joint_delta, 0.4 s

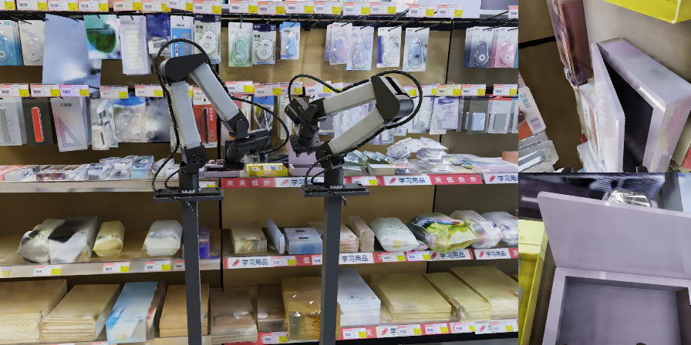R joints 39 36 19 -33 32 22, 208 -175 83, 74 -7 -66, 4 -99 15, 38. L joints -74 78 24 -28 -63 16, 194 98 60, 88 19 -45, -46 3 -89, 36. Camera -1194 157 329, 97 -12 -22, -12 -99 0

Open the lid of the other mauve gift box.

R500500497495499501499 L560471476632529633499
